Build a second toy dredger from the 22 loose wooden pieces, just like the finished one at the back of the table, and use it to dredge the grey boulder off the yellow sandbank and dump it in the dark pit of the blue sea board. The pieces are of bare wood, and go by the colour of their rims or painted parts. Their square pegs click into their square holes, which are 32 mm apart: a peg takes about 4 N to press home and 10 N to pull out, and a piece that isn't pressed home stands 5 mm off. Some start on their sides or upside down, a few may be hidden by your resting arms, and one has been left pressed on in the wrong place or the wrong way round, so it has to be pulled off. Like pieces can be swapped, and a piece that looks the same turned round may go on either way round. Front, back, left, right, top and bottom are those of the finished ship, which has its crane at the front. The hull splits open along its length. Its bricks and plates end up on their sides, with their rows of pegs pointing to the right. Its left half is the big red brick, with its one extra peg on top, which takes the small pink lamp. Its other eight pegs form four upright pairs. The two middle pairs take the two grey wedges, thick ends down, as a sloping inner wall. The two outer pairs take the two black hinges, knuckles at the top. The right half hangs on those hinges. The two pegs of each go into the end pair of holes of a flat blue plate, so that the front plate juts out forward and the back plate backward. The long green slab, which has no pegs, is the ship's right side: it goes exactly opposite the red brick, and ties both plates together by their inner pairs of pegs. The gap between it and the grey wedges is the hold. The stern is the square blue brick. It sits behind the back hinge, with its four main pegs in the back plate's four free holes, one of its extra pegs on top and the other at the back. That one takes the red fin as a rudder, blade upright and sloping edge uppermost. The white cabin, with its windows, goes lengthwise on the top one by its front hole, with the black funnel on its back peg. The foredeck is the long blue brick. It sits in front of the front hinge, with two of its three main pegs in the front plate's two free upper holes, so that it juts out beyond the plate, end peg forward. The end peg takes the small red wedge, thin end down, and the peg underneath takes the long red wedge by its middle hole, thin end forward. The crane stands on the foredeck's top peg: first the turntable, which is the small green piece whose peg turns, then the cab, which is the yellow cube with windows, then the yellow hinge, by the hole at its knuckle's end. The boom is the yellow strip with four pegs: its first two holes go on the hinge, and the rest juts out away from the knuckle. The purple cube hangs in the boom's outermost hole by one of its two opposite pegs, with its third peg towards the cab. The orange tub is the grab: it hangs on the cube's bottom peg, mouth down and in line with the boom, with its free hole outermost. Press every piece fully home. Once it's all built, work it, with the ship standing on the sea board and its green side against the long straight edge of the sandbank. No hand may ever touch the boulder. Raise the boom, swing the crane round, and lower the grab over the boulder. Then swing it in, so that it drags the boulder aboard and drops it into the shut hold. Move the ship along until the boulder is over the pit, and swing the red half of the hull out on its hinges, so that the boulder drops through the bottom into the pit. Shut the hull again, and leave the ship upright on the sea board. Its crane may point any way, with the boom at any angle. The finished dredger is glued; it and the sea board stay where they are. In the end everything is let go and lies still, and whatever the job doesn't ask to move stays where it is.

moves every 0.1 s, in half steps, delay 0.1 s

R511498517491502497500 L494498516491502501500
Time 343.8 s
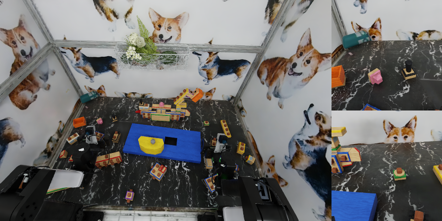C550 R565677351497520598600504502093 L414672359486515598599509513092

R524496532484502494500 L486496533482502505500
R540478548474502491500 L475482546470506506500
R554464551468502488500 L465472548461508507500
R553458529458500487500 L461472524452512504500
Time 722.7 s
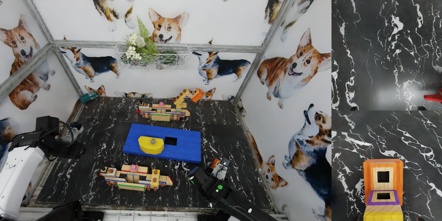C550 R564685310544563564584497445051 L405665327507593536598500483053

R467410472511508509500
R474384486521512517500
R485370496528514520500
R499358506533514524500
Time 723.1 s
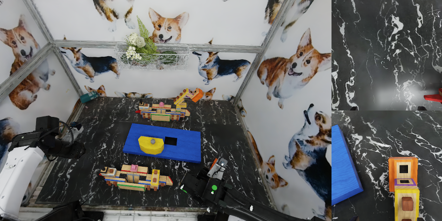C550 R555672309537561569585508447051 L405665327507593536598500483053

R503346512537512526500
R519338511541512528500
R530332509542512527500
R552336499537514523500
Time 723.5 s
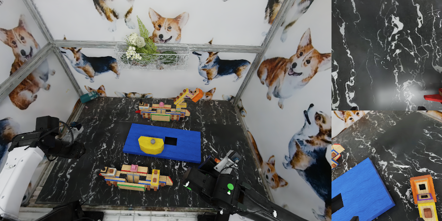C550 R553648312531552579577535447051 L405665327507593536598500483053

R569340492533514521500
R565432485490510492500
R553524481448502465500
R522616475410490452500
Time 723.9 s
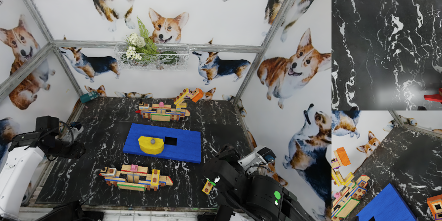C550 R562627311534544583566552446051 L405665327507593536598500483053

R497662471390480456500
R487684456389476471500
R486682444392478486500
R482672435407480505500
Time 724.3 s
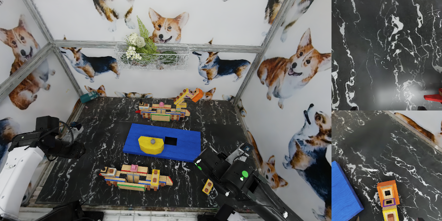C550 R565650308546569556575504433051 L405665327507593536598500483053

R472664434420482520500
R453646452450482534500
R438628472479484543500
R436592490499488544500
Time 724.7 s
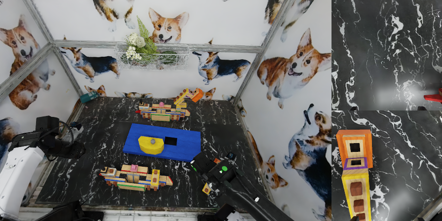C550 R564675299542586528578481440051 L405665327507593536598500483053

R441564501506492542500
R452532508506494530500
R466516506502496521500
R477506501499496513500
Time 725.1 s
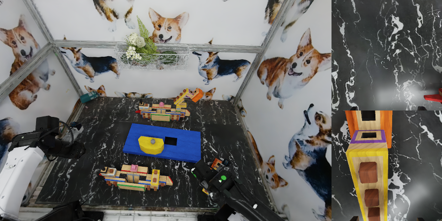C550 R559685298529590531582494443051 L405665327507593536598500483053

R483504497497496509500
R488504493496496508500
R490504492494498506500
R491502494494498506500
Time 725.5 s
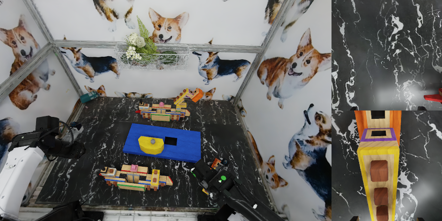C550 R557686299526591532582497443051 L405665327507593536598500483053

R494502494
R498500497
hold
hold
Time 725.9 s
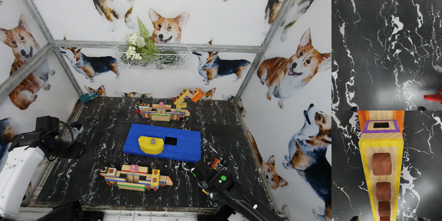C550 R556686298523592531583498444051 L405665327507593536598500483053

hold
hold
R499516503502498499500
R496534505502494499500
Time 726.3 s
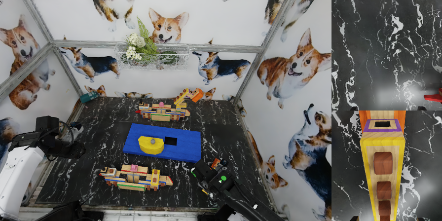C550 R556686298523592531583498444051 L405665327507593536598500483053

R498534504
R500534507
R497528514
R500532514
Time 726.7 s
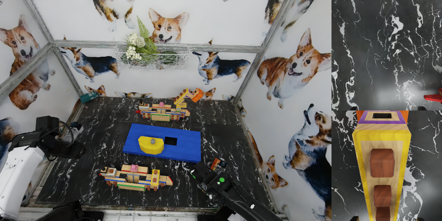C550 R556691298523592531584497446051 L405665327507593536598500483053

R502528513
R501522512
R500518510
R500520510
